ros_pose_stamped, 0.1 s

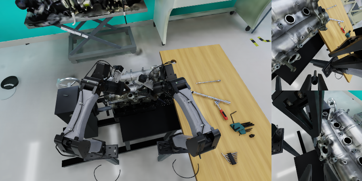R 248 -35 302, 18 81 -56, 97 -23 -1, 22. L 259 36 313, 21 -70 -68, -48 -68 55, 12. Camera -148 4 981, 51 -2 -86, -7 -100 -2
right_pose: {position: {x: 0.2477, y: -0.0346, z: 0.3019}, orientation: {x: -0.693, y: -0.548, z: -0.365, w: 0.294}}
right_gripper: {position: 0.0215}
left_pose: {position: {x: 0.2591, y: 0.0360, z: 0.3128}, orientation: {x: 0.896, y: -0.196, z: 0.192, w: 0.350}}
left_gripper: {position: 0.0122}

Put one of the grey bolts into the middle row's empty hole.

right_pose: {position: {x: 0.2445, y: -0.0349, z: 0.3053}, orientation: {x: -0.690, y: -0.548, z: -0.368, w: 0.298}}
left_pose: {position: {x: 0.2595, y: 0.0359, z: 0.3131}, orientation: {x: 0.895, y: -0.196, z: 0.193, w: 0.350}}
left_gripper: {position: 0.0000}
